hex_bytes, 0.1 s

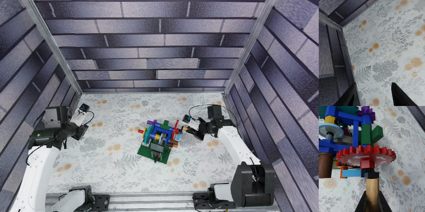R 162 732 428, -58 73 35, 36 -16 92, 18. L -377 631 394, -8 74 67, 86 39 -34, 56. Camera 903, 0 78 63, 100 0 0

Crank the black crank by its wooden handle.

7F980D8047E580A7EEFFF8008008008008008006A5
